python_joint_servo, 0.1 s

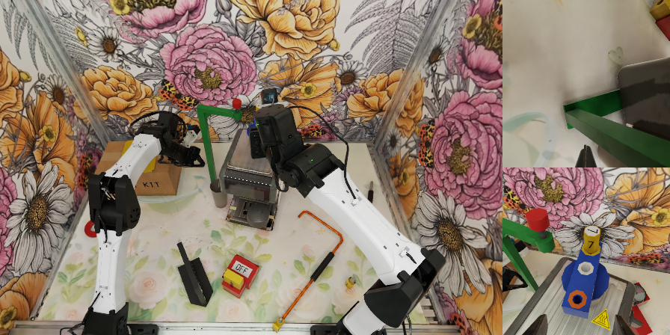R joints 40 91 104 -42 26 13, 389 -80 404, 89 16 -42, 17 -98 0, 49. L joints -8 139 128 -59 32 6, 528 139 115, 22 -57 -79, -41 -79 46, 0. Camera -124 -52 883, 64 1 -77, 1 -100 -1
right.servo_j([0.692, 1.586, 1.821, -0.730, 0.454, 0.228])
right.gripper.move(0.049)
left.servo_j([-0.134, 2.430, 2.235, -1.024, 0.563, 0.111])
left.gripper.move(0.000)

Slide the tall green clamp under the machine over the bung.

left.servo_j([-0.135, 2.490, 2.318, -1.093, 0.573, 0.128])
